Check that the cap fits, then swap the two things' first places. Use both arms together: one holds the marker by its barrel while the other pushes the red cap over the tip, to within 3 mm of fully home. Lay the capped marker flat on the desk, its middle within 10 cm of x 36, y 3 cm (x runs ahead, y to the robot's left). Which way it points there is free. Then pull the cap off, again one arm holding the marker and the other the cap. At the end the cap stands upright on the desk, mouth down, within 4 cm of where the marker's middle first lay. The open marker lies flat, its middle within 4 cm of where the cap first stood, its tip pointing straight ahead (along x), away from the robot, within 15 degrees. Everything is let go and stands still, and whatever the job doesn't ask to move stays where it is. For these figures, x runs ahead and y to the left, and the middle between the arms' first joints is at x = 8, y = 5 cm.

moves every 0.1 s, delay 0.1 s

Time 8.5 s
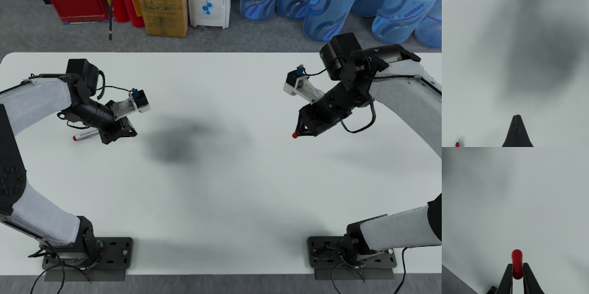C562 R545645335469595504578523557013 L439667344543589513543492410000

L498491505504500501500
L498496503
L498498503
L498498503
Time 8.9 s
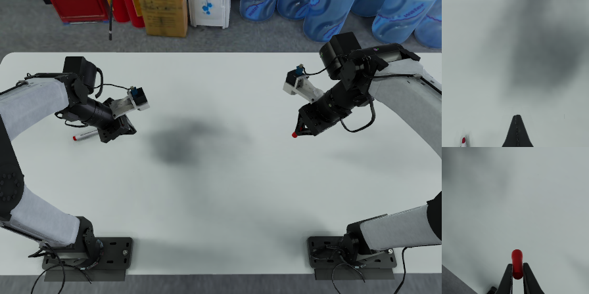C562 R545645335469595504578523557013 L439665345543589516543495410000

L486496504501501504514
L475494504500501507509
L454491505498501512519
L437492503495501516511
L426494500492502519522
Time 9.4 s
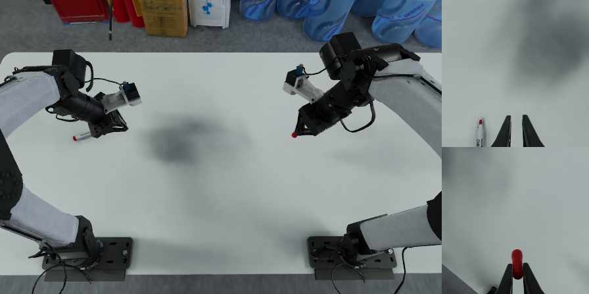C562 R544644335468595504578524557013 L431661348536591519544501410018

L424498495489504520515
L435502491488505518517
L446503489488506515509
L468505488490505510505
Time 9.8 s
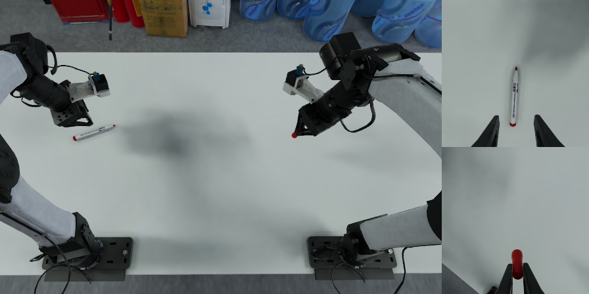C562 R544644335468595503578524557013 L408657351518597516545507411042

L484507489492504505500
L495508490493503502500
L498508493494502500500
L498507495495502500500
